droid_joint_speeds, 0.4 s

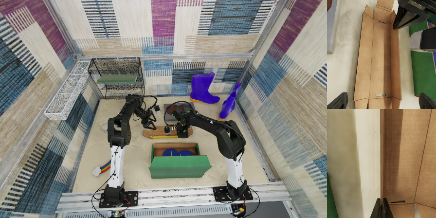R joints 34 119 91 -54 -4 -55, 345 -57 37, 7 13 -99, 100 -1 6, 2. L joints -10 139 126 -87 45 75, 409 109 95, -26 -67 -69, -93 -1 36, 90. Camera -104 67 878, 63 -2 -77, -4 -100 -1

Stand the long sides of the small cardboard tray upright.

[0.00, -0.01, -0.02, 0.02, 0.01, 0.01, 1.00, 0.00, -0.01, -0.01, 0.01, 0.00, -0.01, 0.01]
